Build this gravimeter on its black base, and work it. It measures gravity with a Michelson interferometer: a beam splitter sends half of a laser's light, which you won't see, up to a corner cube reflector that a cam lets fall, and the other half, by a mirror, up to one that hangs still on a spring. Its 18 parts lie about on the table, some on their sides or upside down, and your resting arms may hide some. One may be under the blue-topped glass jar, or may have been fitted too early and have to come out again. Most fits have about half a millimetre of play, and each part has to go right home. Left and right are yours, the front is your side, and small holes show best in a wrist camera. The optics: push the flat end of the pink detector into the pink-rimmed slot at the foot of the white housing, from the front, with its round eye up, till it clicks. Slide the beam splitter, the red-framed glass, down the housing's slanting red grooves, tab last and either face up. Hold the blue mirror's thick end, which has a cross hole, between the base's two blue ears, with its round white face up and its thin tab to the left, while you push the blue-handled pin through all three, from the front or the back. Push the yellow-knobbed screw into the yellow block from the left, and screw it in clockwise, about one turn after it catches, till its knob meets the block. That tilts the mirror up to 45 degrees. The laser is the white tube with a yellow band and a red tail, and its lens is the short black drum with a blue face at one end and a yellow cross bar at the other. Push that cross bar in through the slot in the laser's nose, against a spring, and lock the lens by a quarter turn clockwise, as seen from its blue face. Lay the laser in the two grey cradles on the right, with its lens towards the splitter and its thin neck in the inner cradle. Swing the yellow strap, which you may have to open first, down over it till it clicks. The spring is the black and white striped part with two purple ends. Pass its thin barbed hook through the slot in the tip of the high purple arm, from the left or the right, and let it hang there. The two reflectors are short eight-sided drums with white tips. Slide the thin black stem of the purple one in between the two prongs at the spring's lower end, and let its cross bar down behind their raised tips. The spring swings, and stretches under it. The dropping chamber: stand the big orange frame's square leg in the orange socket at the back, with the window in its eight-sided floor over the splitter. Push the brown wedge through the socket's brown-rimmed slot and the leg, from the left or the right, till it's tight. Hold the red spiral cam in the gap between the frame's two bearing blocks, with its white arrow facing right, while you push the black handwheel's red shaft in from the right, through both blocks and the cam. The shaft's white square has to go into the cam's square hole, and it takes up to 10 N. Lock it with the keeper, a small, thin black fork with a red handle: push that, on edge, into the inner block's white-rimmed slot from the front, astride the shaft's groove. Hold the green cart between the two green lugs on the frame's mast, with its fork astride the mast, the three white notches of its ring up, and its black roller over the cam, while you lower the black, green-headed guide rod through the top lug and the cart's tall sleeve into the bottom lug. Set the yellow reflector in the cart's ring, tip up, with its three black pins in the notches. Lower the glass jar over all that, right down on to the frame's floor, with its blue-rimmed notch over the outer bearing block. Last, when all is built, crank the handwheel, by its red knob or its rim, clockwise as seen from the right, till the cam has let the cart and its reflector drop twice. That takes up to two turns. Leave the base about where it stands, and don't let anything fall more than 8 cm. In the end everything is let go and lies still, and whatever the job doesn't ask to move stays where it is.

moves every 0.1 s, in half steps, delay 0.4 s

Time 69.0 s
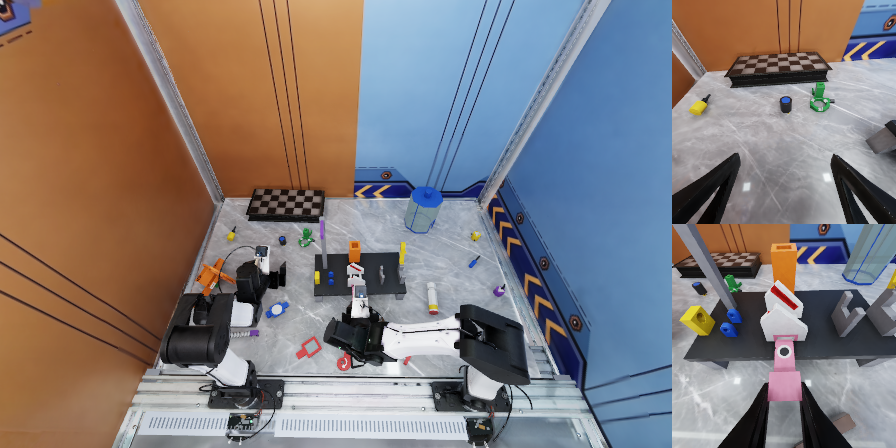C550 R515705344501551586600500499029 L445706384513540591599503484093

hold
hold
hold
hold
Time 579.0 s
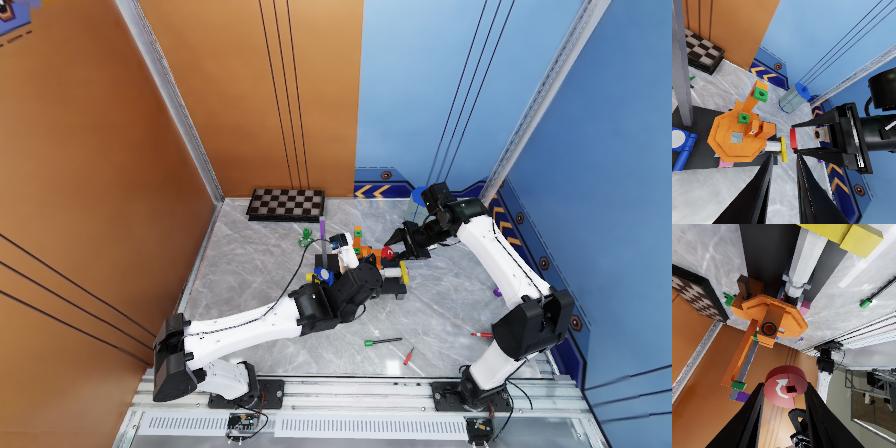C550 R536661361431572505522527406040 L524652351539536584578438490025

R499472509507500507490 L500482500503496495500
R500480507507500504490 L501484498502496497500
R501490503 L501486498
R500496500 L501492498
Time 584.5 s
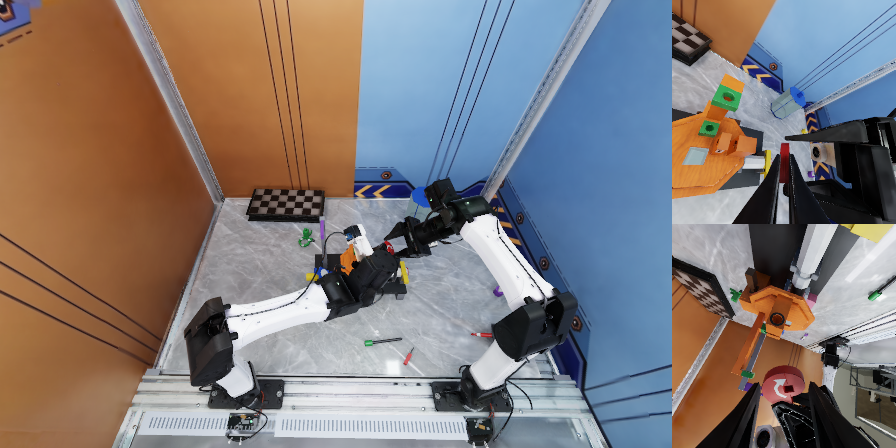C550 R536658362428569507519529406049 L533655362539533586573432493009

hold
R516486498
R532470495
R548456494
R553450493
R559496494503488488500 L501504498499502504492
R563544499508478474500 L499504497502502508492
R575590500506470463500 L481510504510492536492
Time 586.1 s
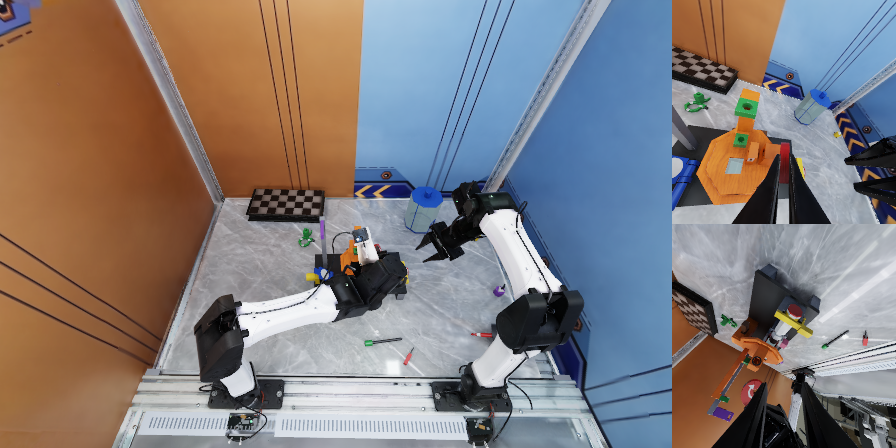C550 R562669361449586504545531416035 L528659363519535592593464494009

R606568432487444455500 L491478499508494520492
R609560431485444454500 L492478502505494511492
R612556431482442454500 L494480501506494506492
R617550434479444452500 L497484501505496503492
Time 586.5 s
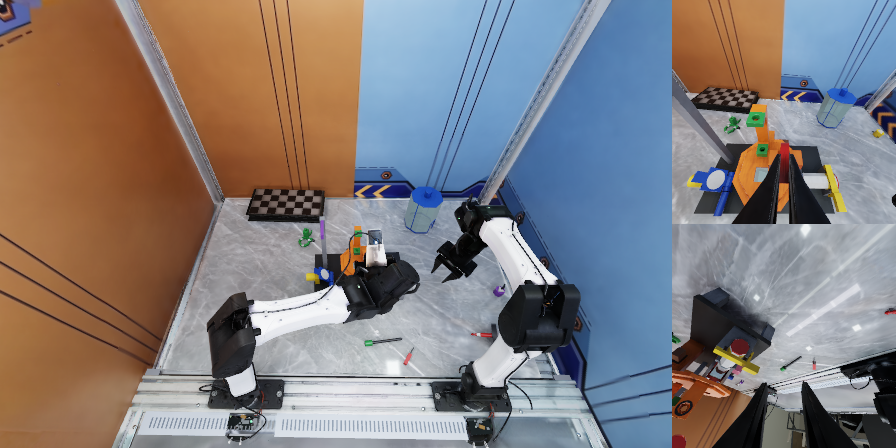C550 R576685352470595489568514428035 L526659363504530595600494498009

R620544436476446450500 L497486501505496503492
R618534447477454448500 L498488499
R613526453477460448500 L500490500
R596516466481472456500 L500496500
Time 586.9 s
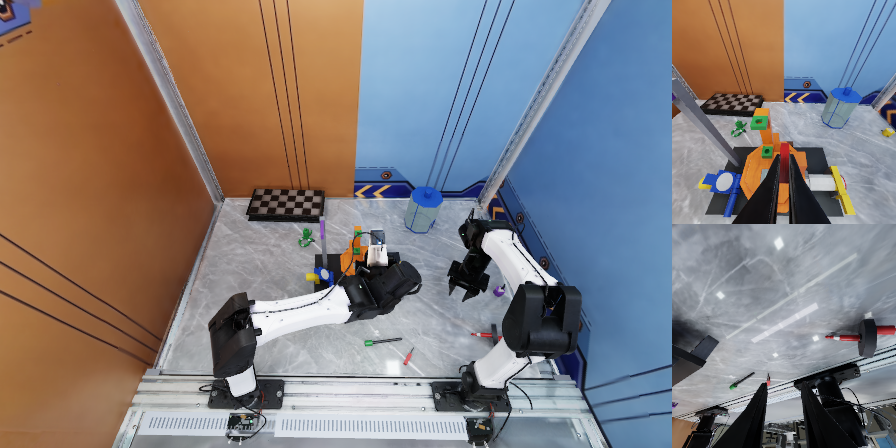C550 R591696341494597477585493448035 L525657363501528596600499499009

R577510472486482464500
R550502483490490476500
R532496488492494483500
R518494491495498489500
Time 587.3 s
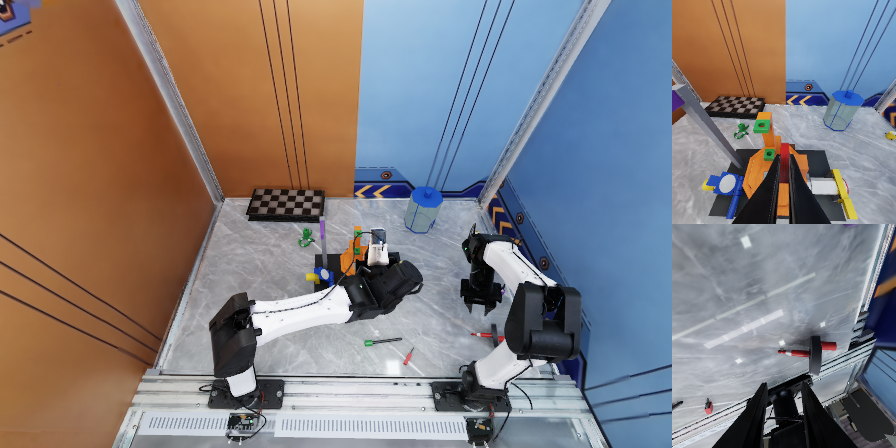C550 R606703332521592468590469470035 L525656363500526596600501500009

R512494489493498493500
R511496488493500496500
R509496487493500496500
R506496487493500496500
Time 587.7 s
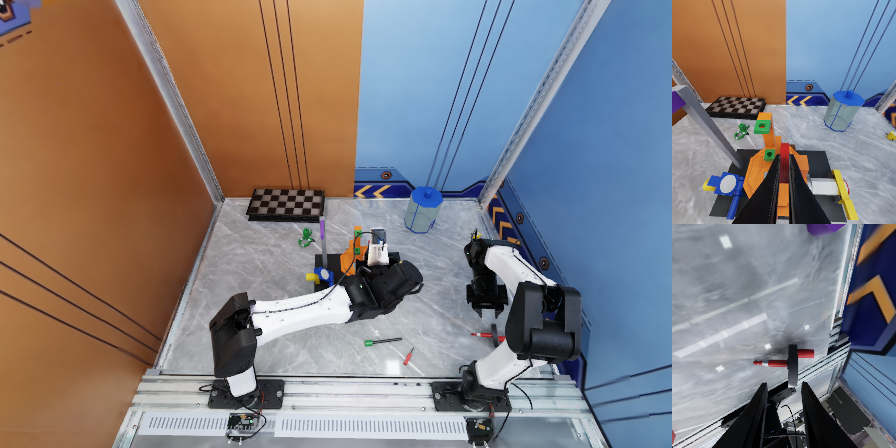C550 R613705331532589467588459476035 L525656363499526596600501500009

R503496488494500498500
R501498488
R499498490
R499500494
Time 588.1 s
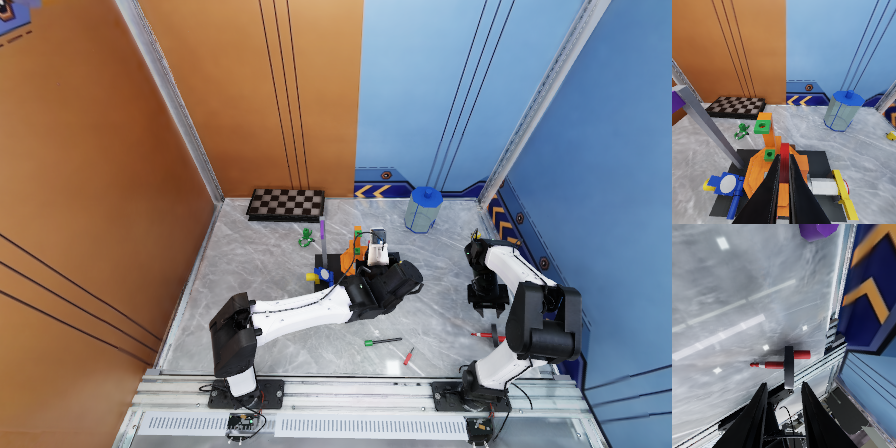C550 R614704331534588467587457476035 L525656363499526596600501500009

hold
hold
hold
hold
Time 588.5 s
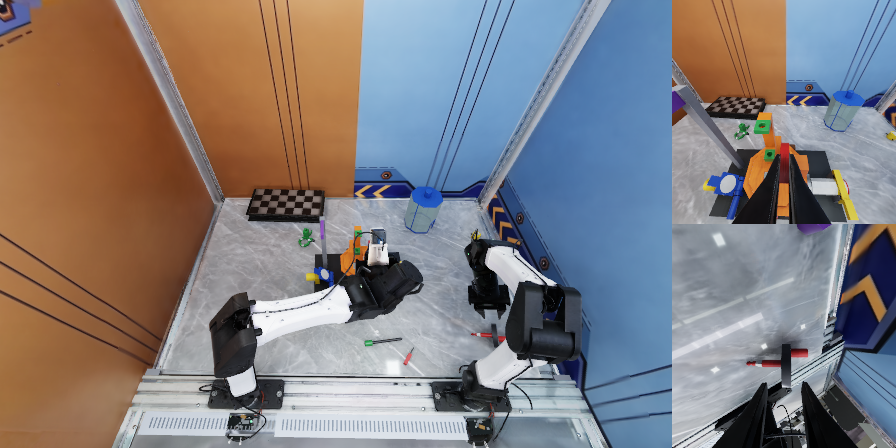C550 R615704330535587466587456477035 L525656363499526596600501500009

R512524501503498499508
R521542502506496499508
R524548504508496498500
R522544510509496497500
R520536513509496497500
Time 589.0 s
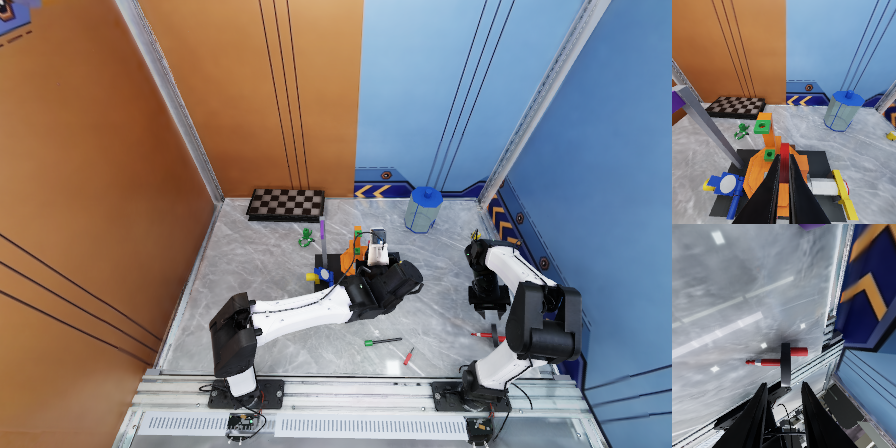C550 R615704329535587465587456477036 L525656363500526596600501500009

R518534510509496497500
R513526509507496497500
R510522507506498499500
R509518508
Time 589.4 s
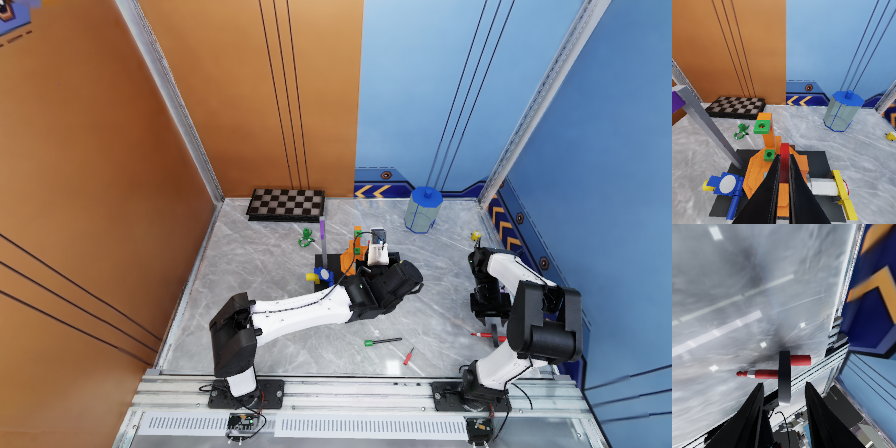C550 R617710326535587464587456478042 L525656363500526597600501500009

R508518503503500499500
R507518500
R507518500501500498500
R506516499
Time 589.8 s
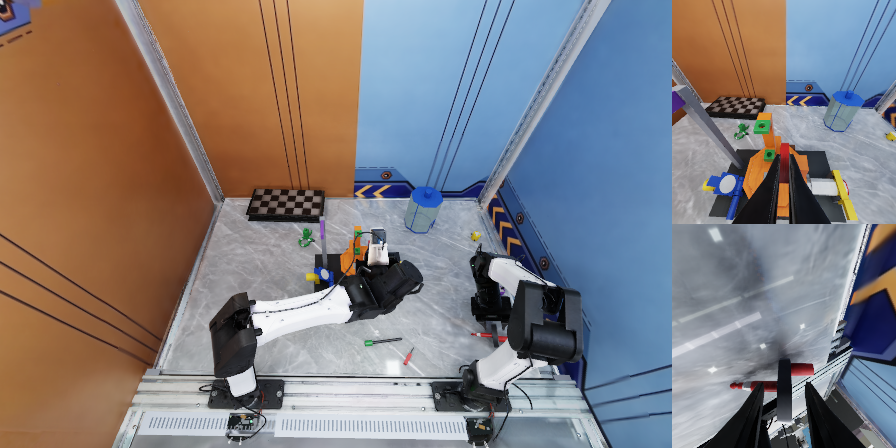C550 R619714325535587465587456478042 L525656363500526597600501500009

R505512503
R504510508
R503508509
R503508509
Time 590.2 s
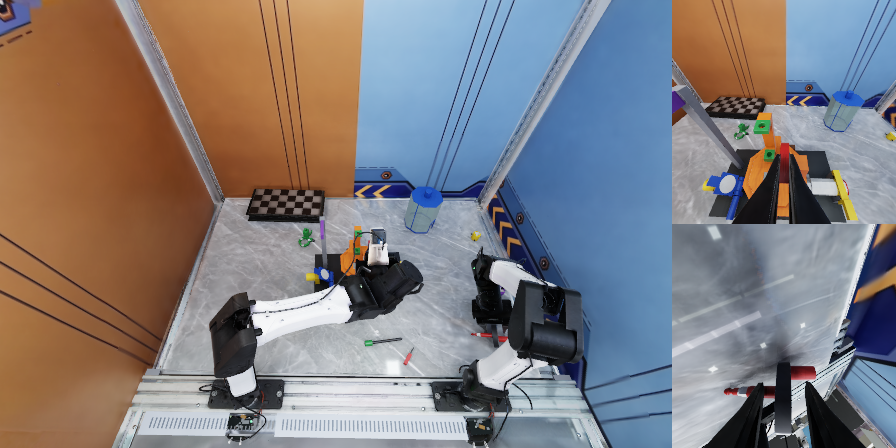C550 R619715323535587464587456478042 L525656363500526597600501500009

R503508507
R502506504
R502504501
hold
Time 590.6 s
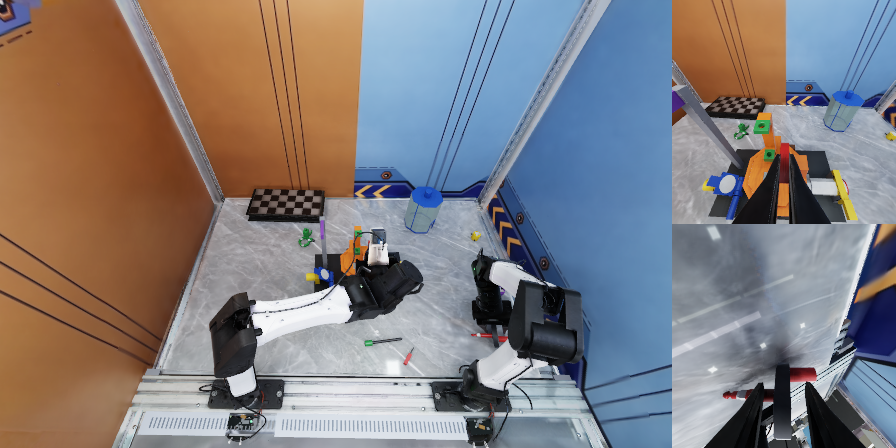C550 R620716323535587464587456478042 L525656363500526596600501500009

hold
hold
R498500499499500502460
R498500499499500502460
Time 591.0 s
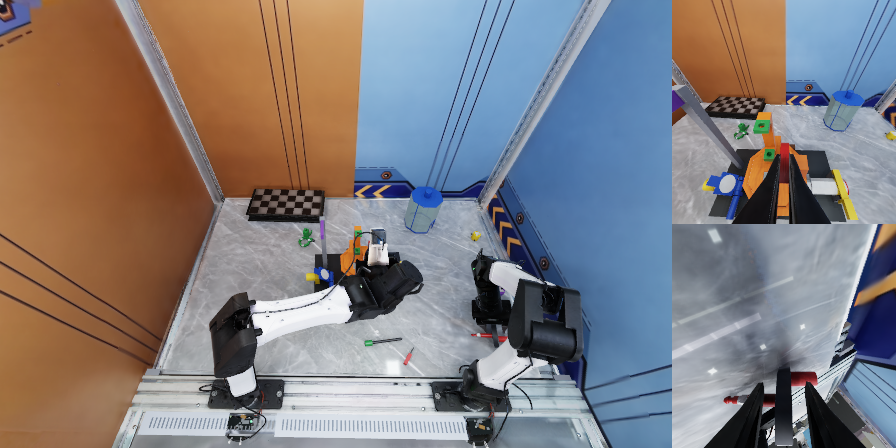C550 R620717324535587465587456478042 L525656363500526596600501500009

R498500499499500502481
R498500499500500500488
R498500499500500500488
R498500499500500500488
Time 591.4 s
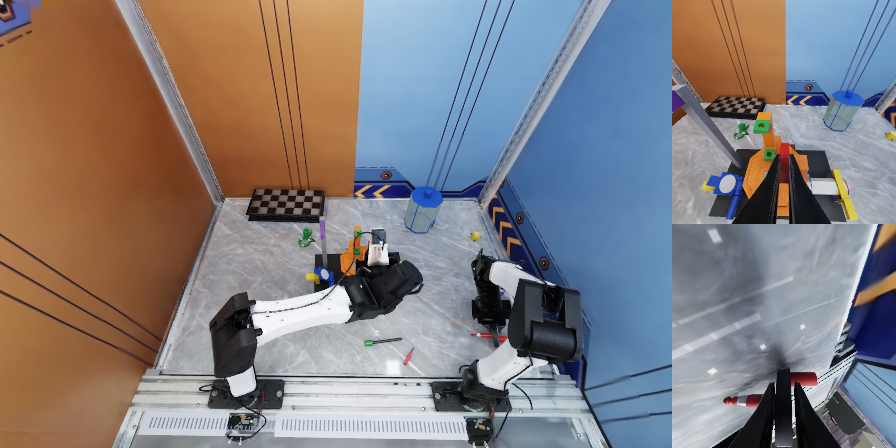C550 R620717324535587465587456478016 L525656363500526596600501500009

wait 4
R498472499
R498444499
R494432516505502496490
R490426539516504491490
R483444561523504487490
R474462574527502485490
R477472574527502485490
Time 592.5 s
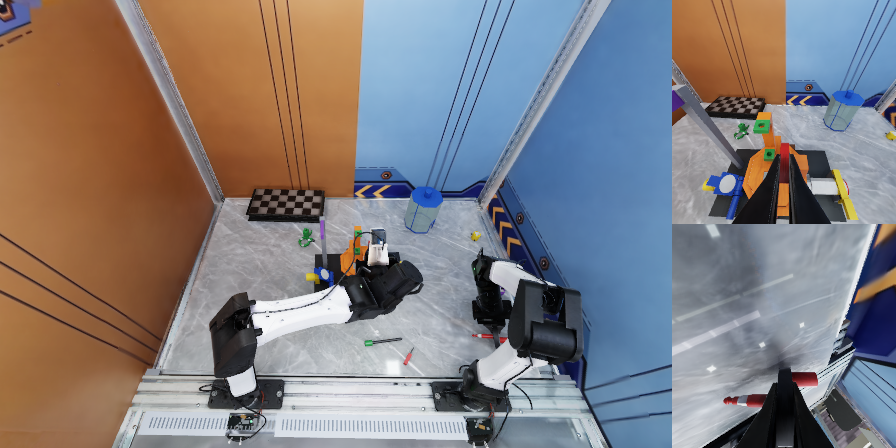C550 R620714324535586464587456479013 L525656363500526596600501500009

R478478582530502484490
R477484591533500484490
R475486601537500484490
R481486586533500486490
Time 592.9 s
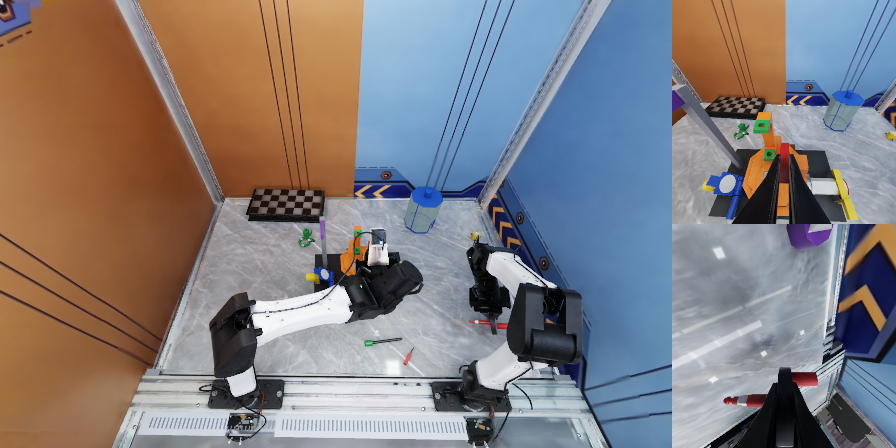C550 R617708332540588473585454475013 L525656363500526596600501500009

R480484590535502487490
R477482595536502486490
R471482608541500486490
R477482591537500489490
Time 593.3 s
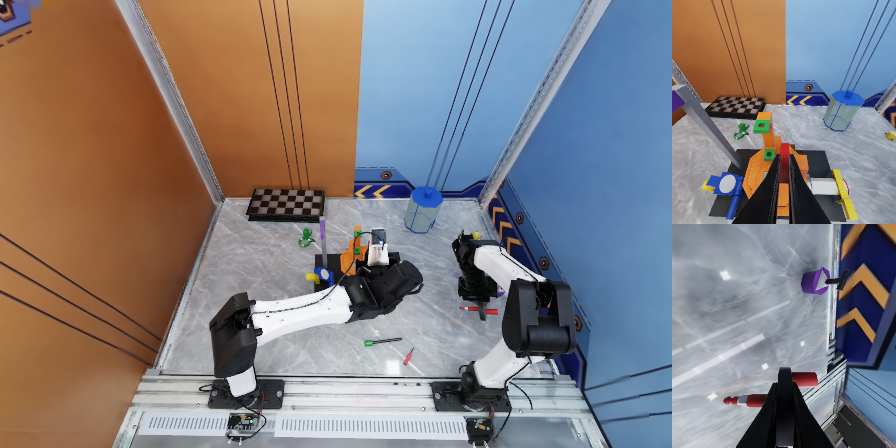C550 R612707343545588484583452472013 L525656363500526596600501500009

R476482590539502488490
R472480595541504486490
R465478609543502486490
R462478614548504486490
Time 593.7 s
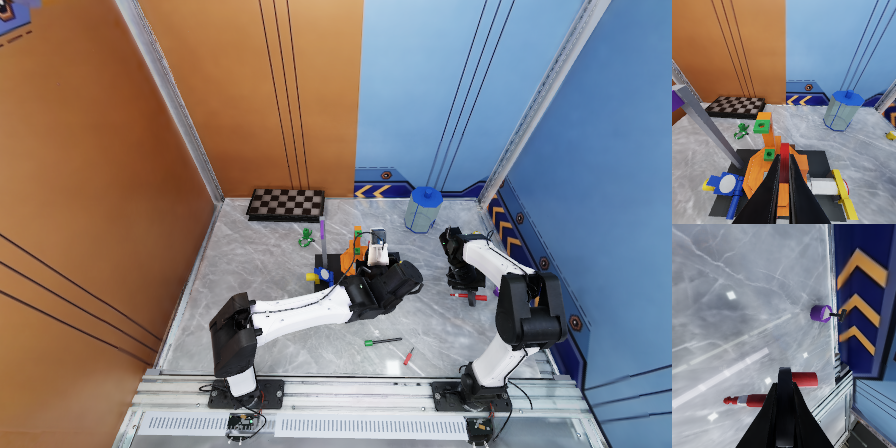C550 R608707354549587495582452468013 L525656363500526596600501500009

R466476607548506486490
R474476589541506489490
R478490572533504491490
R481500557523502494490
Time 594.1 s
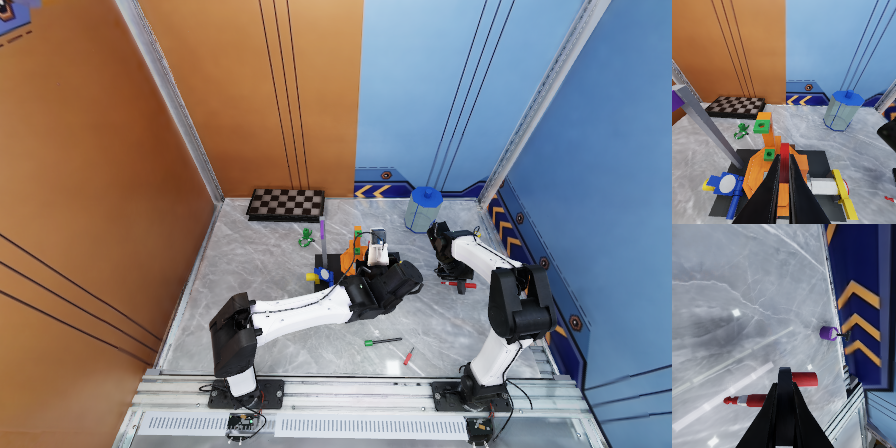C550 R603707365554584507580452463013 L525656363500526596600501500009

R486500546518502495490
R489504538517502497490
R494502534518502498490
R495502533518502498490
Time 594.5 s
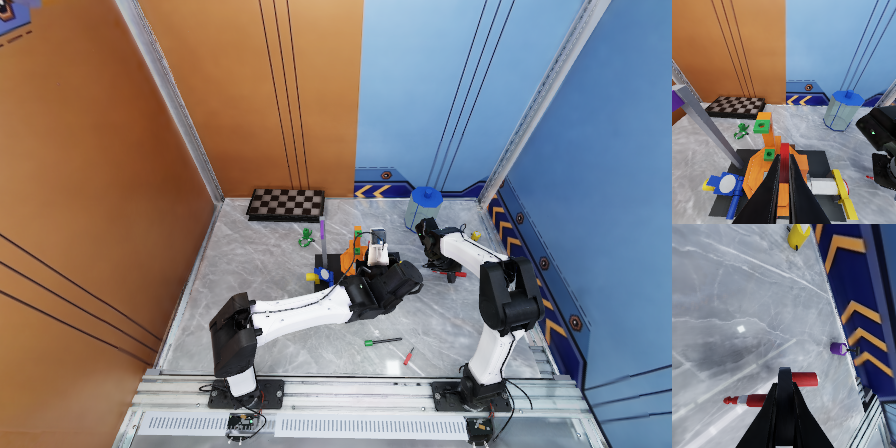C550 R599707374557580517577453457013 L525656363500526596600501500009

R495508525514502497490
R497512519511502498490
R496514517509502497490
R496514517511502498490
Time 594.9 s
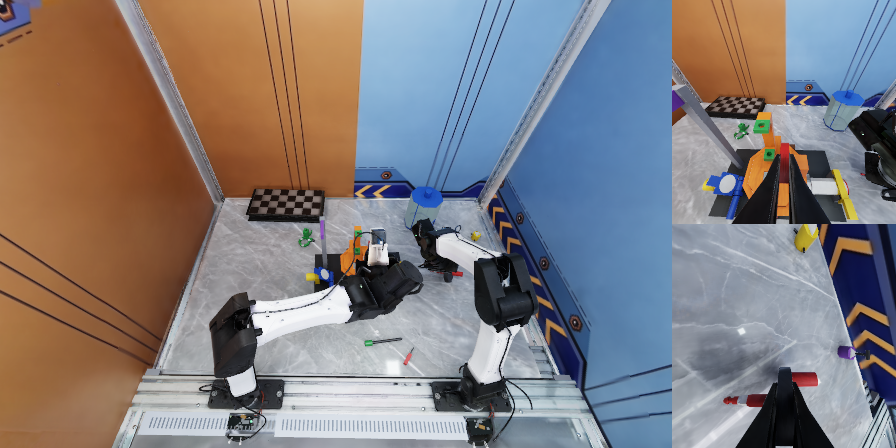C550 R598710377558579518577454456013 L525656363500526596600501500009

R495512518511502498490
R495506518511502498490
R495500518511502498490
R496500517509502497490
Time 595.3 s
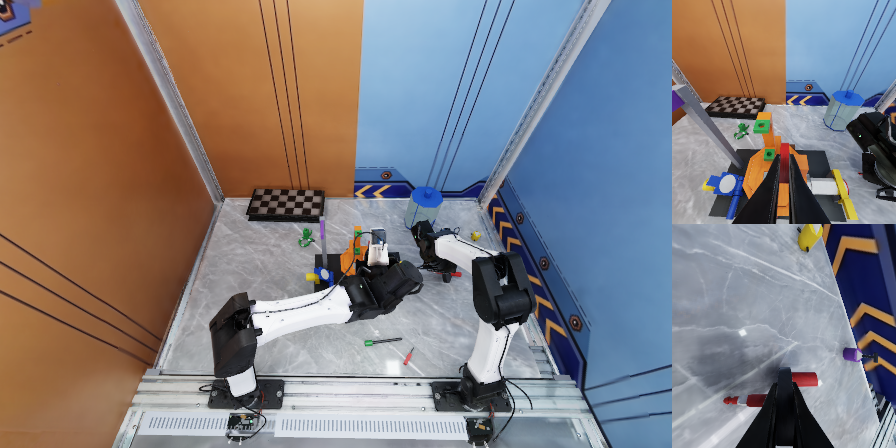C550 R598713377558579519577454456013 L525656363500526596600501500009

R496500517508502498490
R496500517508502498490
R496500517508502498490
R495500514508500498490
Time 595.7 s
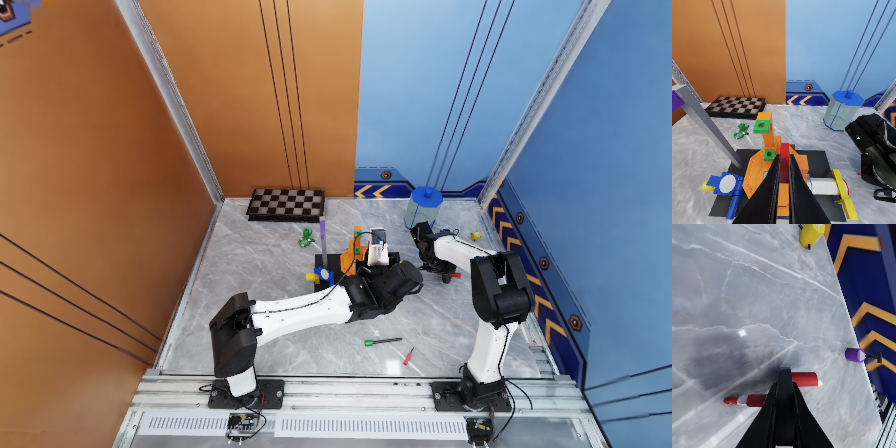C550 R598714377558579519577454455013 L525656363500526596600501500009

R497500512507500500490
R496500509
hold
hold
hold
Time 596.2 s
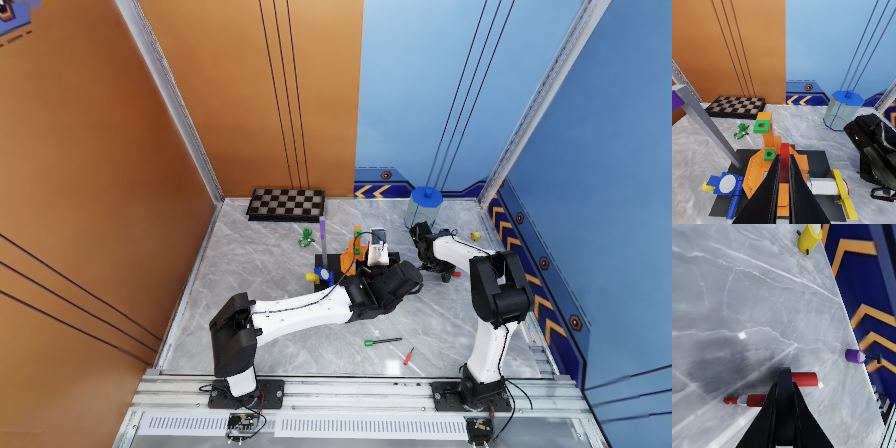C550 R598714379559578521576454454013 L525656363500526596600501500009

R497500501500500500514
R497500501500500500513
R497500501499500502511
hold
R501496498
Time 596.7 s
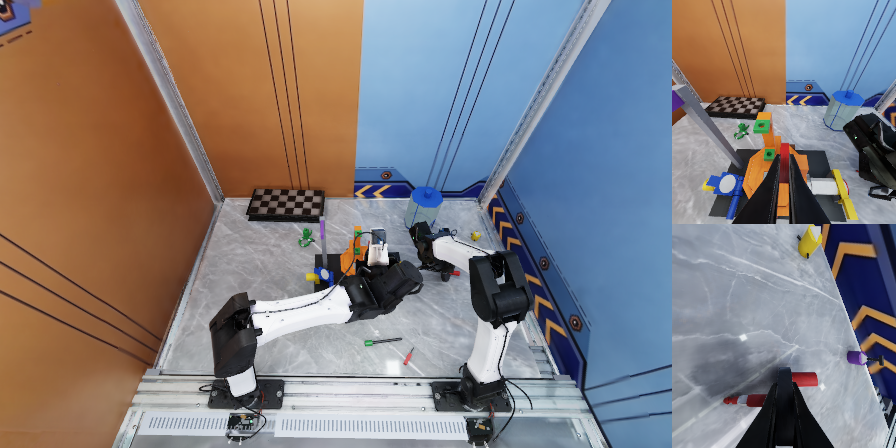C550 R598714379560577522576455453014 L525656363500526596600501500009

R501494498
R500494500
R500494500
R486478495
R473460489
R463450483495492504500
R458444476488486507500
R466448472474464521500
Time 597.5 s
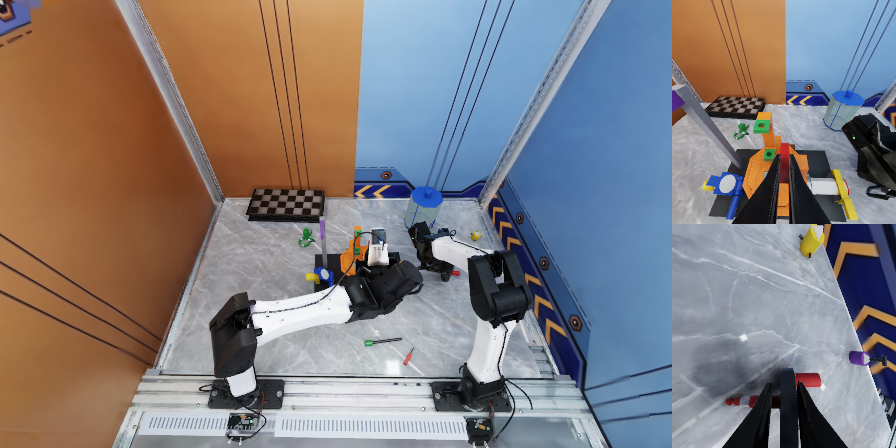C550 R597714380560577522576455453025 L525656363500526596600501500009

R473452472460442534500
R481454470460422545500
R489452473466412554500
R491450477479404560540
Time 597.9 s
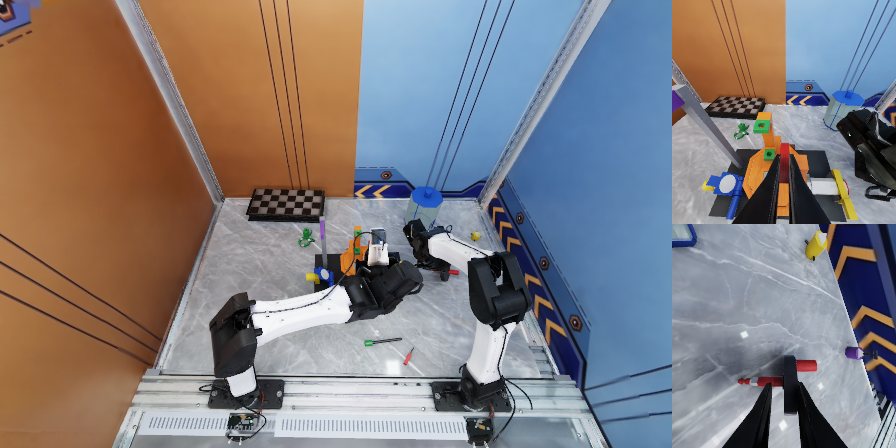C550 R592709379557579522579455458025 L525656363500526596600501500009

R486452478489396563540
R482458483504392563539
R481462485518388563519
R483466489536390558510
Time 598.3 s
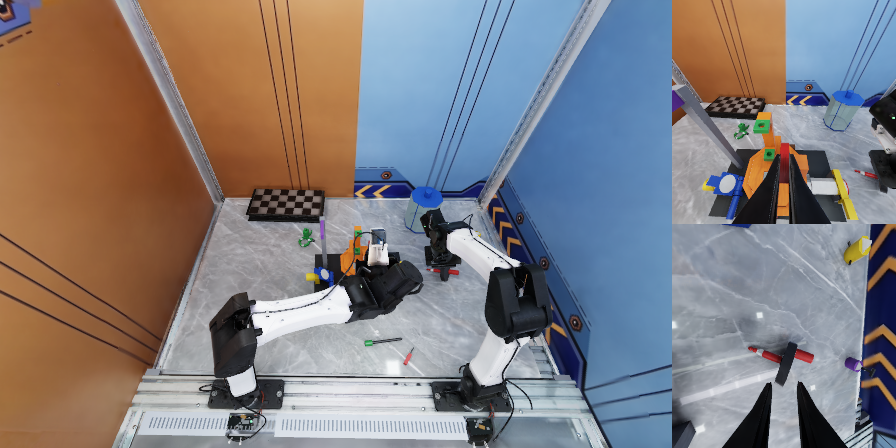C550 R591702376531592522595470491035 L525656363500526596600501500009

R488470489548390554500
R496482492560396547500
R506490502570402543500
R514524500566418535500
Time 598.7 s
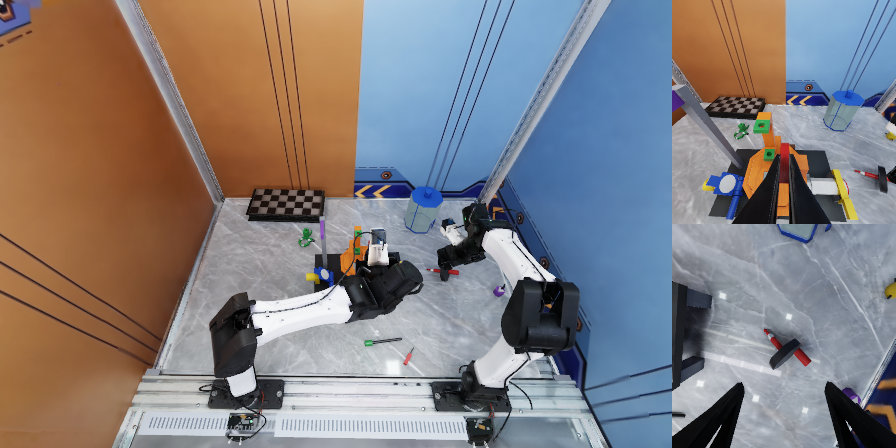C550 R595696373493596527595498532083 L525656363500526596600501500009

R519554496559432530500
R512574486541452528500
R507574483526466525500
R495544489519478518500
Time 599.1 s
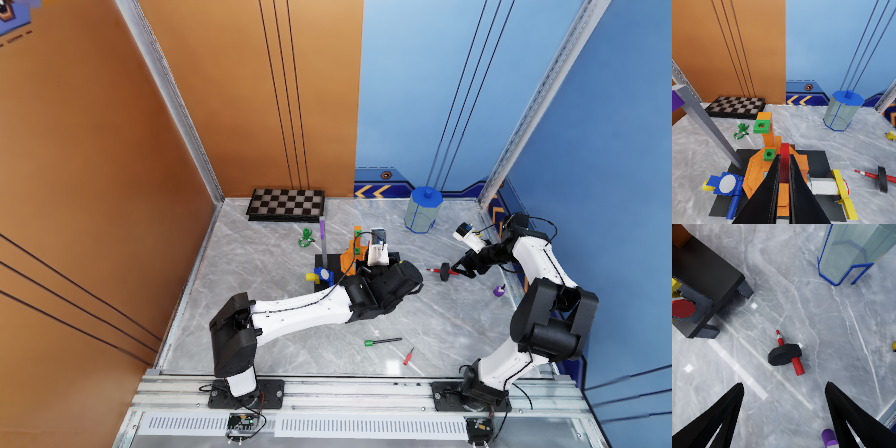C550 R601694372459583538573505568083 L525656363500526596600501500009

R488516497517484514500
R482496498514490512500
R485494497509494511500
R486496495507496512500
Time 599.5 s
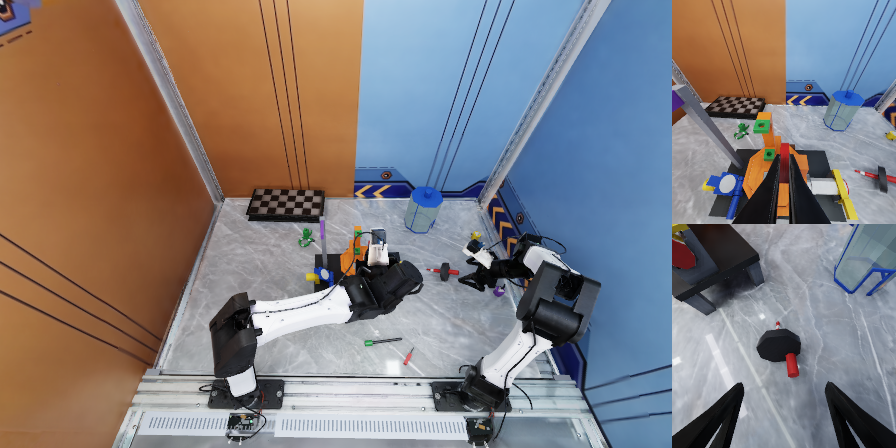C550 R607707370443572539558502582083 L525656363500526596600501500009

R486498495505498511500
R489500495503498509500
R492502494501500506500
R497500498
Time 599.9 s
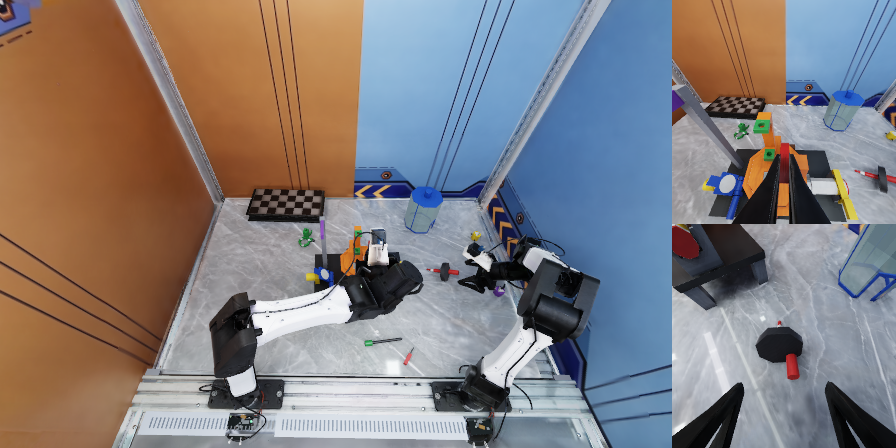C550 R607708370440570539554499584083 L525656363500526596600501500009

hold
hold
hold
R487516515501498498509
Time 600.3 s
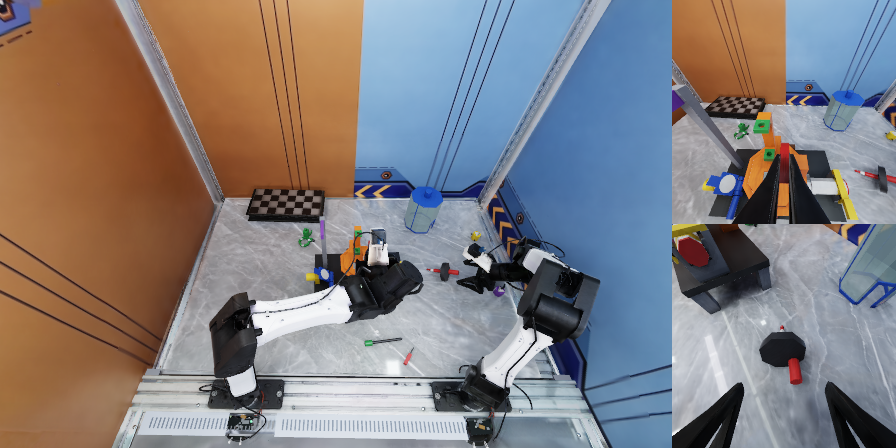C550 R605708370437567540553499585083 L525656363500526596600501500009

R477528528504498498509
R472534531
R465534530503496499500
R470526526
R475522522502498501500
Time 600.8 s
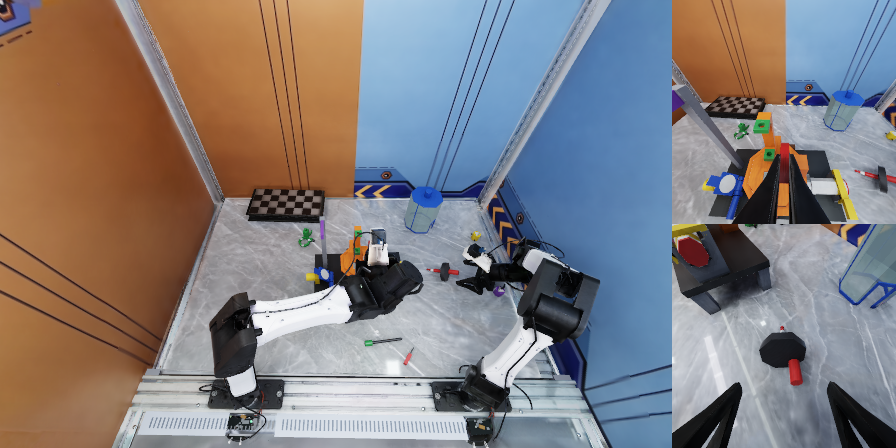C550 R605708370437566541553498585090 L525656363500526596600501500009

R480516518
R481514514
R482512509497498501500
R479514505
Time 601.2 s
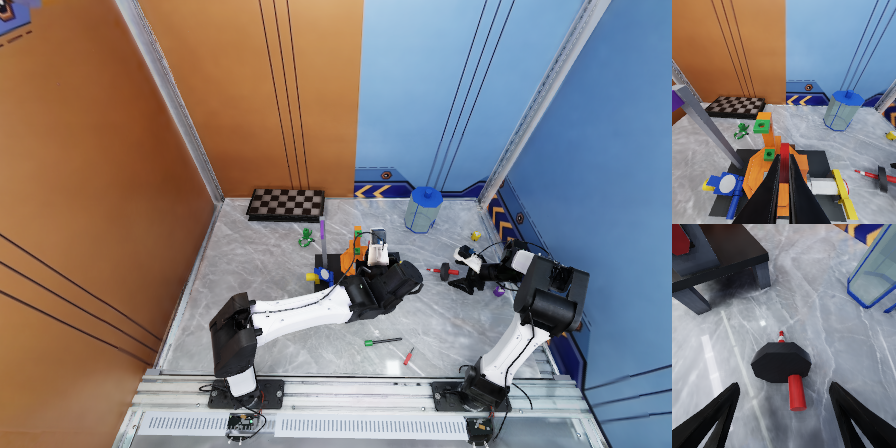C550 R600714373437566540551497586092 L525656363500526596600501500009

R479514505
R479514505496498502500
R482512505
R487510505
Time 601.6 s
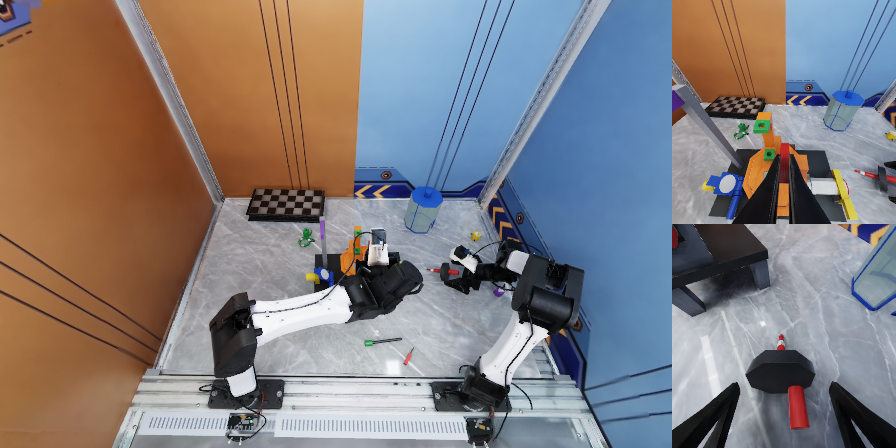C550 R598716375436566540550497586092 L525656363500526596600501500009

R489504505
R491502503
R492502502
R492502502
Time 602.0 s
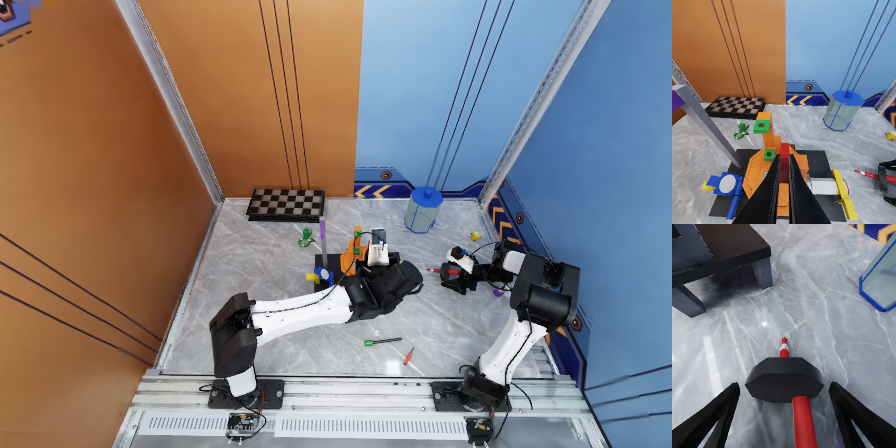C550 R596718375435566538549498587092 L525656363500526596600501500009

R492502502
R494502501
hold
hold
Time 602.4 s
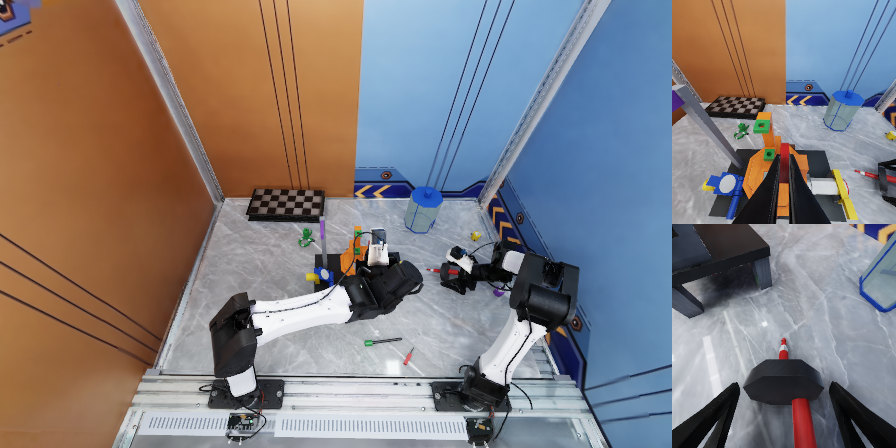C550 R596718375435566538549498587092 L525656363500526596600501500009

hold
hold
hold
R501500498500498500460
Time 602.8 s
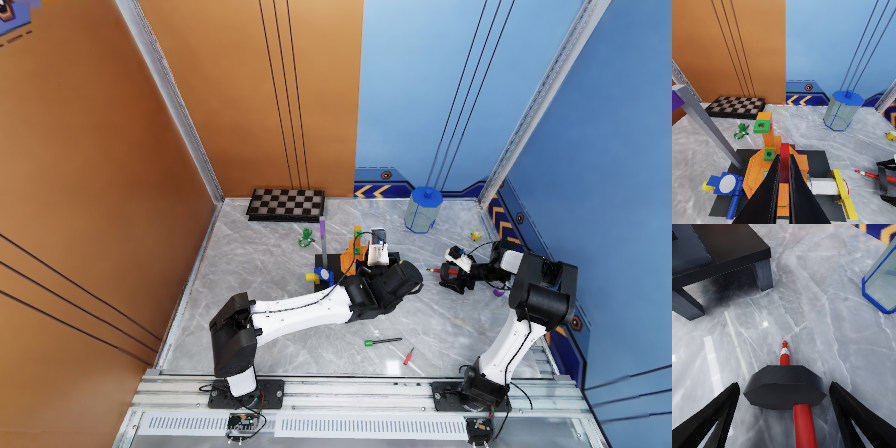C550 R595718375435566538549499587092 L525656363500526596600501500009

R501500498500498500460
R500500500500498500460
R500500500500500500460
R500500500500500500460
R503500499500500500460
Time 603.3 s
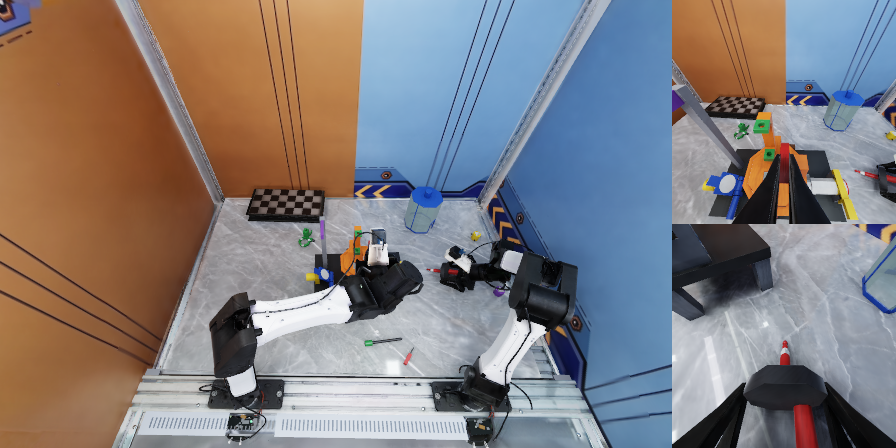C550 R595718375435566538549499587069 L525656363500526596600501500009

R503500499
hold
hold
hold
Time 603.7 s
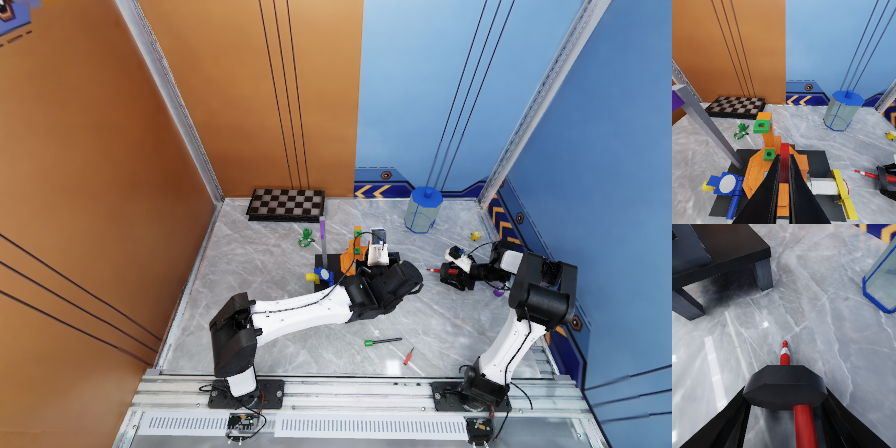C550 R595718375435565538549499587064 L525656363500526596600501500009

R500474500 L499510512
R500448500 L499520526
R488422492499494502490 L502532533
R479400488501490506490 L504538541
R465388484508482510490 L506530531
R450386481509478516490 L508518517
R447402481510478517490 L507506507
R445404482511478519490 L504504508
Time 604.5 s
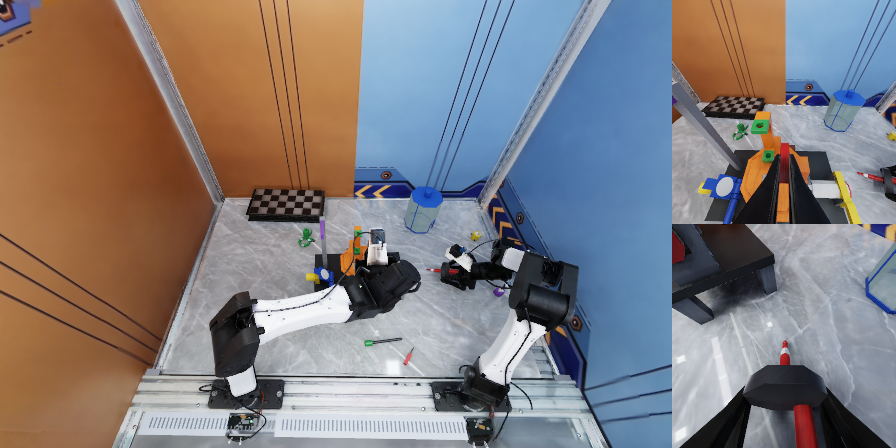C550 R594715374433566535548504587064 L525658365500526597600501500009

R441398484513476521490 L503504507
R438390487517476521490 L501506506
R431388487518476524490 L501506506
R427392482517476526490 L499508504
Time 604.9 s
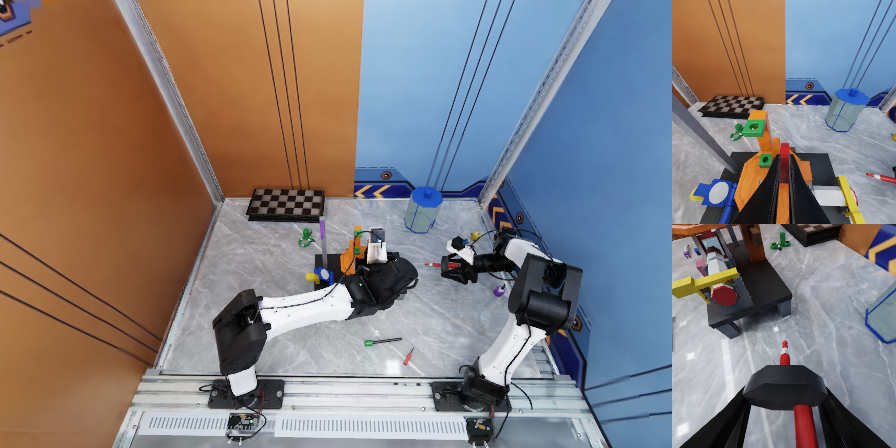C550 R589703373426561529540505592064 L525661368500526597600501500009

R430396482515476527490 L501506503
R425400483516474530490
R421408485516474533490
R428428485511478529490
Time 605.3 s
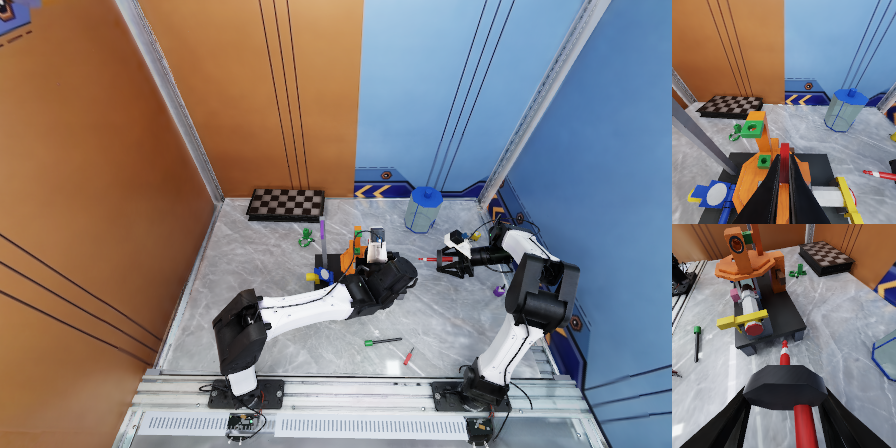C550 R581692372417552522528504596064 L526661368501526597600500499009

R426454489509478530490
R431470492507480529490
R445478496506484523490
R455488496502488516490
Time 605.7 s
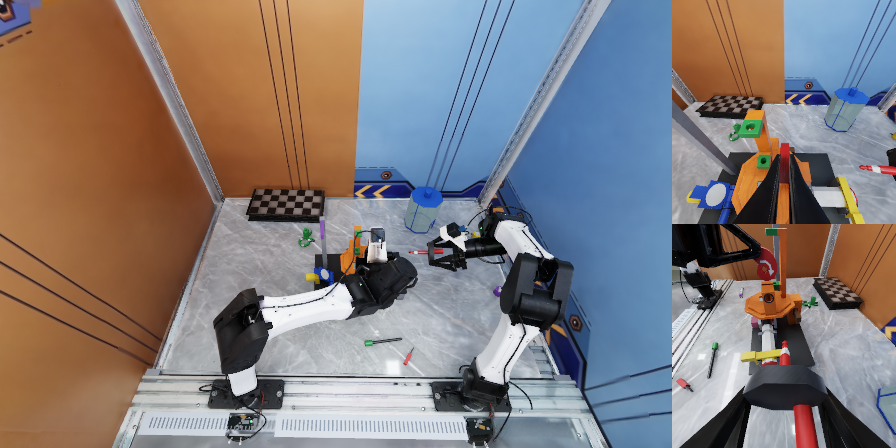C550 R570679371409540513514498599064 L526661368501526596600501499009

R466492494499492512490
R468494493497494508490
R473498494496496507490
R475496495497498505490
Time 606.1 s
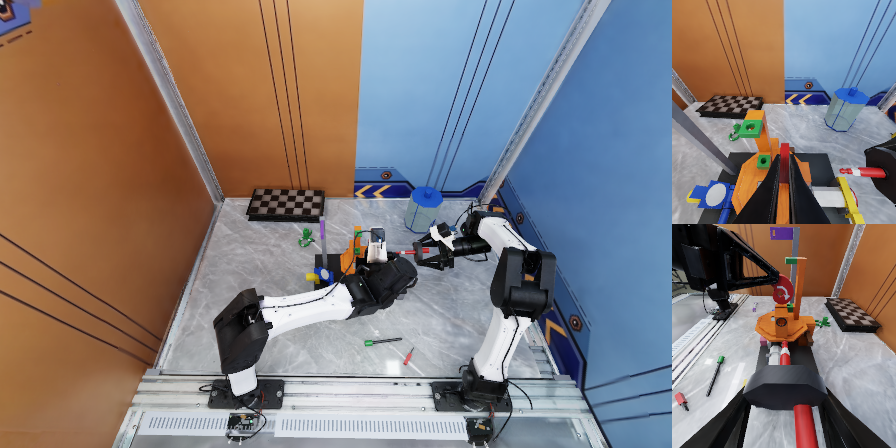C550 R560678370404529504503497600064 L526661368501526596600501499009

R478496497
R477496499
R477494499
R475490498
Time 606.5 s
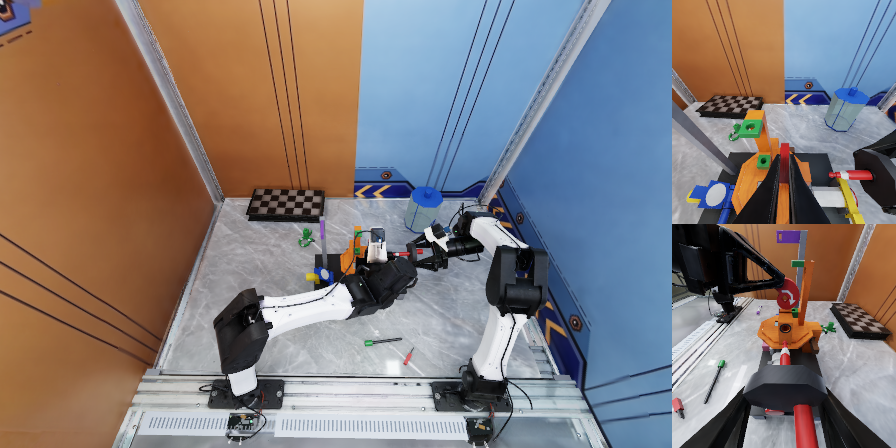C550 R556679369403526500499497600064 L526661368501526596600501499009

R481484497
R485476497
R492470497506504502490
R493470496505502503490
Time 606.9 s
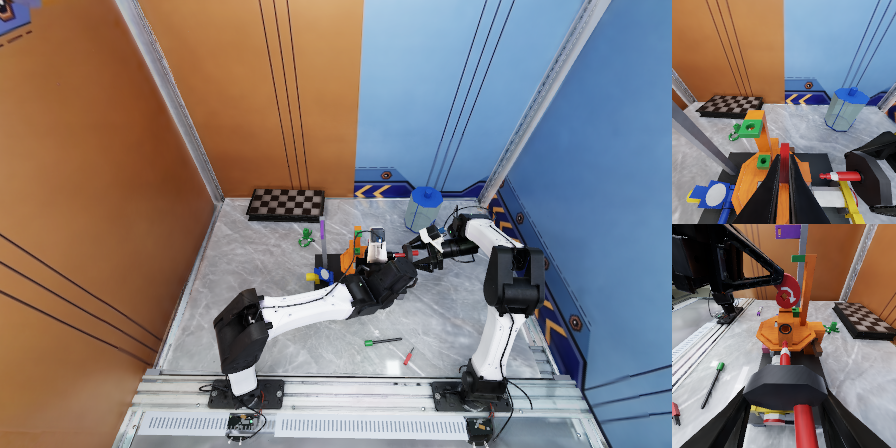C550 R553681369403525498498500600064 L526661368501526596600501499009

R494470494
R494472494
R494474494
R496480495
